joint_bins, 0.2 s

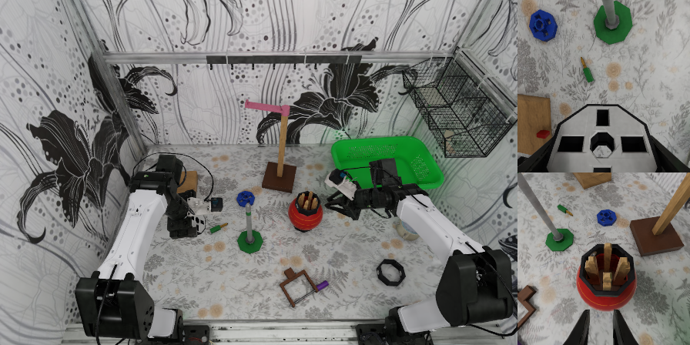R joints 7 84 63 -36 -40 -43, 334 -153 183, 32 69 -64, 89 -45 -3, 24. L joints -4 81 77 -76 13 80, 266 256 198, 18 -21 -96, -98 -11 -16, 76. Camera -143 68 919, 63 0 -78, -1 -100 0

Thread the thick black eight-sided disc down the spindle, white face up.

128 127 127 129 129 129 64 129 130 146 120 143 125 181
